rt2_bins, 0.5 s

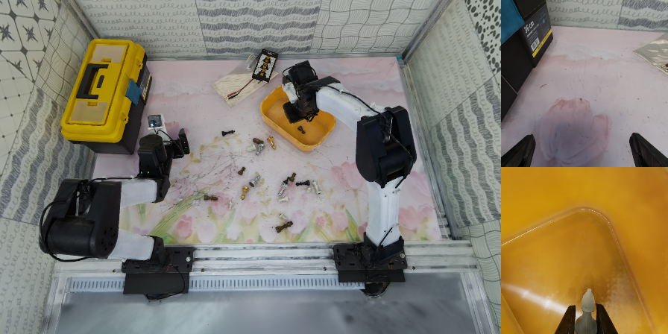R 465 -122 32, 30 11 -95, 39 -92 1, 17. L 378 293 76, 89 7 -44, 8 -100 0, 84. Camera -36 24 838, 36 1 -93, -1 -100 -2

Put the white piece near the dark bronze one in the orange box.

0 128 128 128 128 128 127 171 128 128 128 128 128 128 0
